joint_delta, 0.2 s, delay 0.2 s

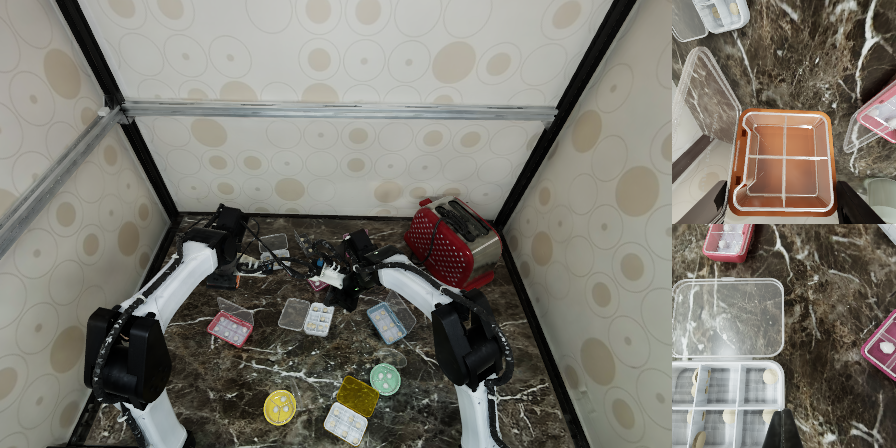R joints 28 121 95 -45 -33 -39, 361 12 97, -3 61 -79, 96 -20 -19, 2. L joints -12 104 88 -56 -19 80, 412 281 155, 36 27 -89, -93 1 -37, 70. Camera -89 -8 900, 67 0 -74, 2 -100 1

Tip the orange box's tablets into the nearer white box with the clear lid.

R549451471657617703498 L619567543536683497495
